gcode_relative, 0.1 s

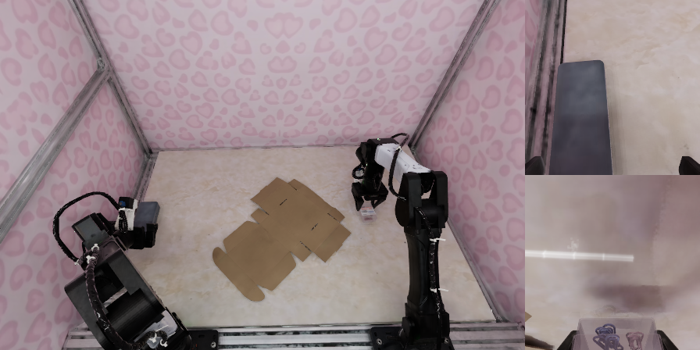R 415 -284 32, -23 -2 -97, 8 -100 0, 50. L 313 462 104, 78 -6 -63, -9 -100 -1, 93. Camera -131 72 866, 64 1 -76, -1 -100 -2

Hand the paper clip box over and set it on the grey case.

T1 G91 G1 X-10.6 Y25.5 Z2.1 A-0.3 B0.2 C-3.8 S8.2
T2 G91 G1 X0.4 Y-26.7 Z0.9 A-0.3 B0.9 C-2.5 S93.8
